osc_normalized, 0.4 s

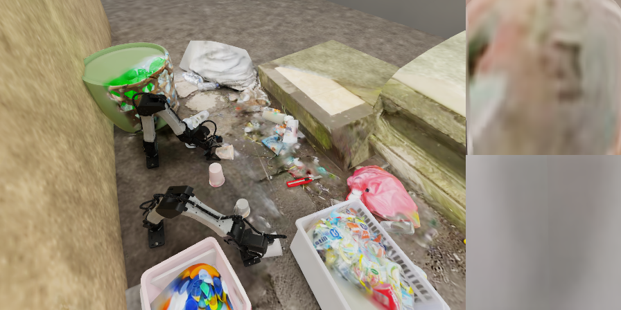R 404 -461 31, 32 -2 -95, -5 -100 1, 94. L 396 124 28, 73 -25 -64, -33 -95 -1, 93. Camera 251 -718 1034, 17 62 -77, 96 -27 0

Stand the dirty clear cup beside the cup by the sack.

[0.000, 0.000, 0.000, 0.000, 0.000, 0.000, -0.99, -0.001, -0.001, 0.002, -0.006, 0.009, -0.002, -0.99]
